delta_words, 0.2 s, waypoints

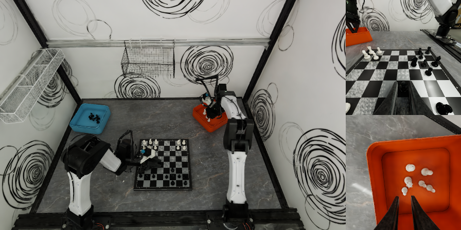R 228 835 691, -18 94 29, 86 1 51, 23. L -73 857 393, 96 27 1, 1 0 -100, 23. Camera 896, 0 77 64, 100 0 0

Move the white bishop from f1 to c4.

R right 0 tipaway 0 open 1 L up 15 tipaway 0 open 1
